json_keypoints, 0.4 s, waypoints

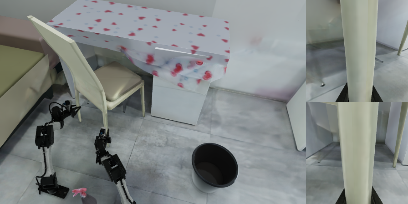R 441 72 197, 98 17 4, 18 -98 -2, 26. L 590 386 188, 87 -49 -1, -49 -87 1, 24. Camera -325 -431 1453, 67 15 -73, 27 -96 5
{"right": {"points": [323.1, 51.0, 192.2, 437.2, 94.5, 197.7, 445.2, 49.3, 196.7]}, "left": {"points": [485.3, 445.1, 188.5, 579.1, 367.0, 187.9, 600.8, 405.6, 187.2]}}

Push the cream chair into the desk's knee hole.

{"right": {"points": [401.6, 7.8, 184.2, 518.4, 37.0, 184.0, 521.6, 17.2, 183.9]}, "left": {"points": [518.0, 419.7, 185.7, 623.6, 361.8, 184.3, 631.7, 380.1, 184.1]}}
